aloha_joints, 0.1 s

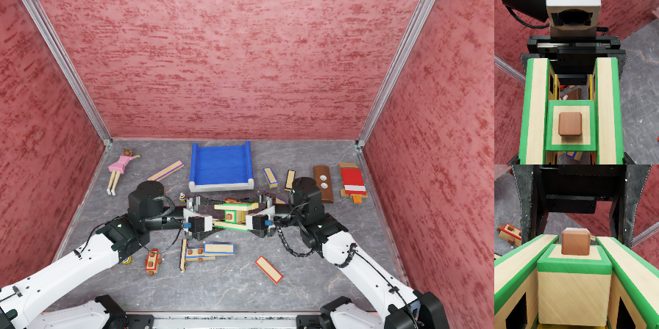R joints 24 65 42 1 -54 -60, 234 -50 251, 16 96 -22, 76 2 65, 63. L joints -37 65 46 2 41 51, 215 5 273, 18 -96 -23, -78 0 -62, 62. Camera -126 -62 893, 64 0 -77, 0 -100 0
[-0.639, 1.127, 0.800, 0.033, 0.719, 0.884, 0.65, 0.427, 1.139, 0.740, 0.010, -0.945, -1.044, 0.66]

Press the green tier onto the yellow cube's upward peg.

[-0.661, 1.128, 0.771, -0.021, 0.589, 0.914, 0.23, 0.448, 1.114, 0.756, 0.064, -1.021, -1.036, 0.23]
